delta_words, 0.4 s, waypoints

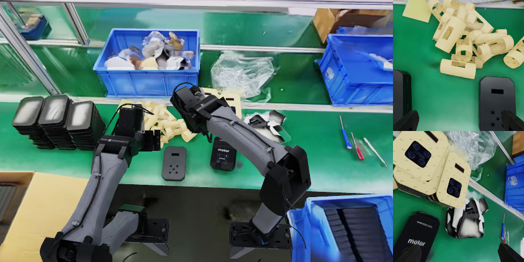R 73 616 475, 41 64 65, 73 -65 18, 83. L -190 667 411, -2 80 60, 100 1 2, 92. Camera 846, -1 83 55, 100 1 0

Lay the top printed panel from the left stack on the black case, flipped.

R left 65 down 11 away 31 tipaway 8 ccw 4 tipright 16 close 1 L left 58 up 62 away 8 tipnear 7 cw 3 open 1
